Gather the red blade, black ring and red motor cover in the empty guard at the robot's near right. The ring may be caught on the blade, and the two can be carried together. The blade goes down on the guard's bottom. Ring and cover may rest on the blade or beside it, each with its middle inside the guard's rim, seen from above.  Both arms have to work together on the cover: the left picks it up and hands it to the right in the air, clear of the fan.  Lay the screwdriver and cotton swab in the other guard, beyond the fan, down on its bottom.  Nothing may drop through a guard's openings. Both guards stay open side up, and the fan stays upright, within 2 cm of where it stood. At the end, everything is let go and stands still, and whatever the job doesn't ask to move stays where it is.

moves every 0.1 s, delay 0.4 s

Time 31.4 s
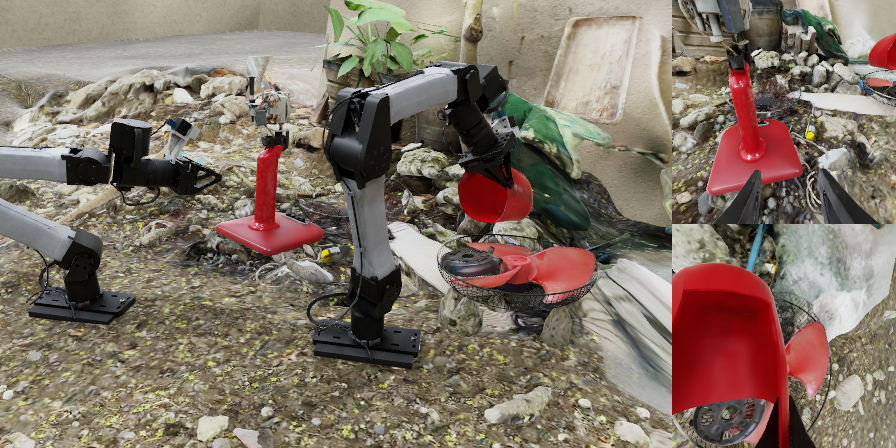C523 R585589500559581497561452437004 L433590527579523557559498419046

R516511498499500495496 L490499498
R512509499500501495496 L490498498
R509509499500501496496 L490497498498499500500
R506510499500502497496 L490496498
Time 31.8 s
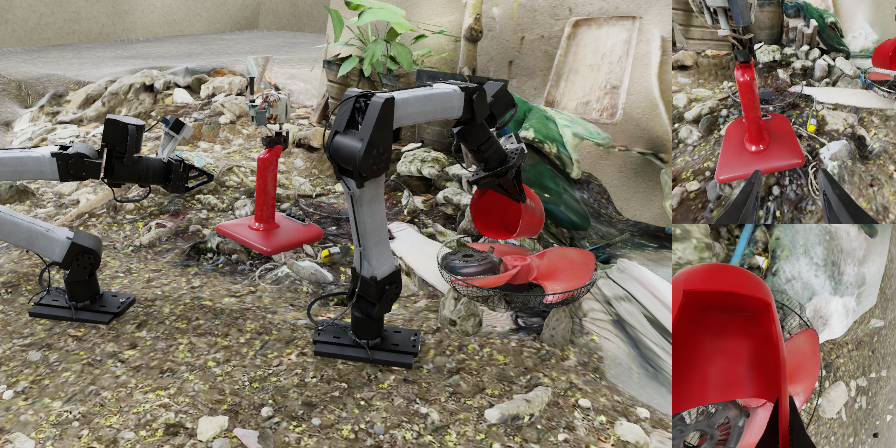C523 R591596498563578493562445445004 L429590527578527556559499419046

R505509498501502498496 L490495499498499500500
R504509498501503498496 L489495499
R504509497501503498496 L489495499498499500500
R503507497501502498496 L491496499
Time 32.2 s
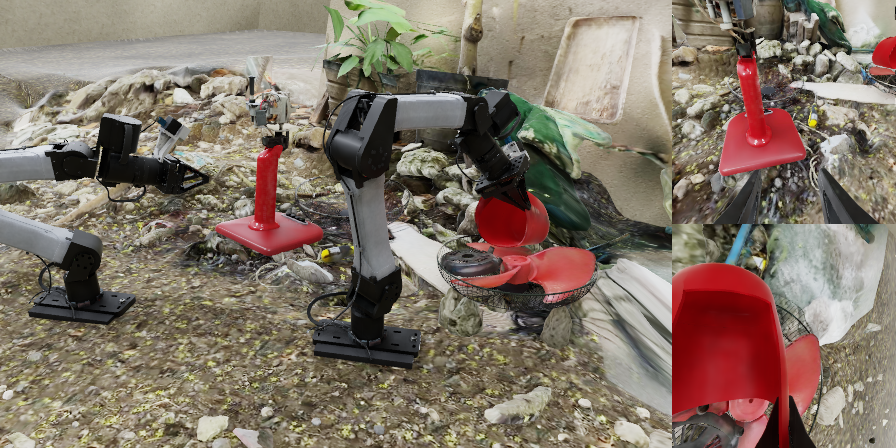C523 R594599498565576493562443446004 L427591526578530556559499419046

R503504497501502498496 L494497500
R503503498501502498496 L496497500
R503503498501503499496 L497497500
R503503498501503499496 L497496500
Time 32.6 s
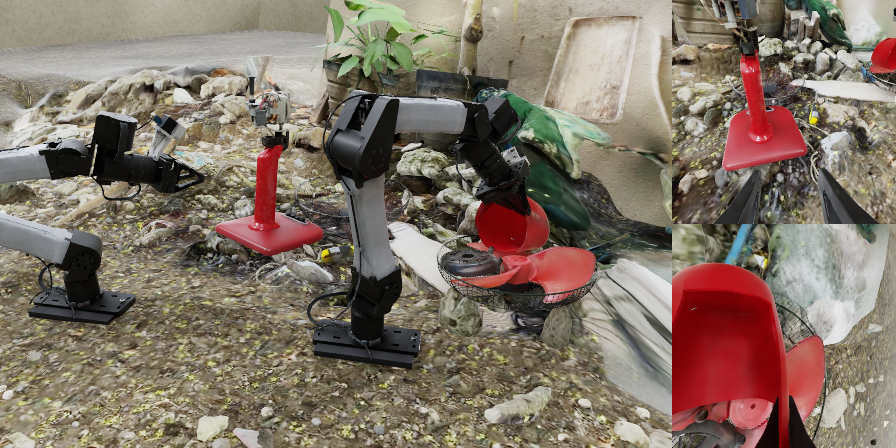C523 R594602498565576493562442447004 L425590526577531556559499419046

R503503498501503499496 L497495501
R503503498501503499496 L497495500
R503503498501503499496 L498496500
R503502499
